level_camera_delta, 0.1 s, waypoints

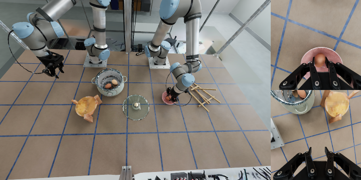R -533 582 455, -3 99 -10, -23 -10 -97, 56. L 358 773 376, -2 100 4, 39 4 -92, 43. Camera 807, 5 86 50, 100 -6 0

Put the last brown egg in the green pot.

R500500500499499499499 L500500500500499500460
